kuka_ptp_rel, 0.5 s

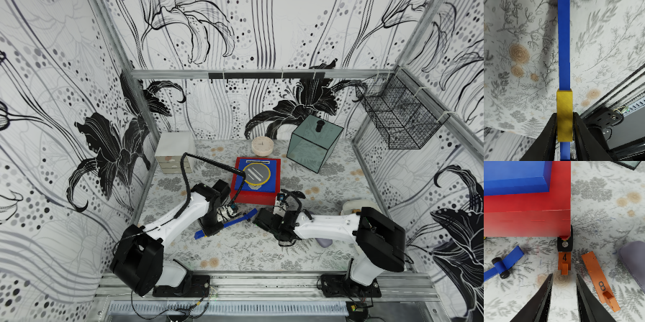R joints 63 97 54 -32 35 65, 237 -59 65, 61 -8 -79, -13 -99 0, 36. L joints -31 79 55 -71 0 26, 172 209 101, -6 7 -100, -83 -55 1, 20. Camera -137 80 901, 63 1 -77, 0 -100 -1

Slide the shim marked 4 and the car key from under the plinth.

R: PTP_REL {A1 -0.63, A2 1.50, A3 -1.16, A4 2.83, A5 -0.47, A6 -0.82}
R: GRIP(35.1)
L: PTP_REL {A1 -1.45, A2 3.49, A3 1.71, A4 0.61, A5 -0.17, A6 -1.97}
L: GRIP(3.8)
